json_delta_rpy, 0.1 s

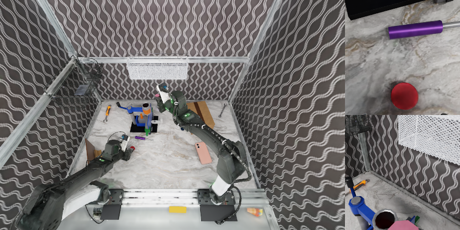R 436 17 350, 75 64 -19, 65 -76 0, 22. L 263 217 59, 67 -22 -71, -32 -95 0, 55. Camera -105 -61 883, 62 0 -79, 0 -100 1

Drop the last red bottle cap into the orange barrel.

{"right": {"grip": 0.12}, "left": {"position": {"x": 2.3, "y": -0.4, "z": -3.6}, "grip": 0.60}}
